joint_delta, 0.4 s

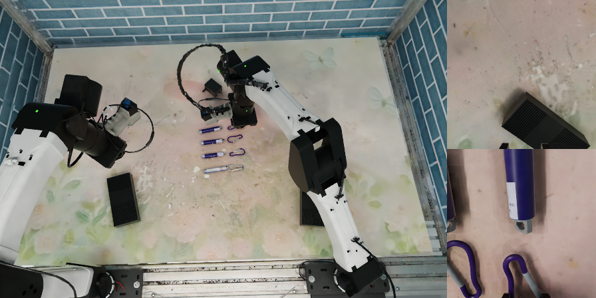R joints 28 147 133 -75 -4 -69, 431 -58 18, -4 8 -100, 99 13 -2, 20. L joints -9 89 78 -70 4 27, 302 245 157, 14 -9 -99, -60 -80 -1, 21. Camera 52 -13 828, 35 0 -94, -3 -100 -2

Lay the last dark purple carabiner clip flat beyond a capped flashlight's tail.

R500497493513495494480 L500500500500500500499
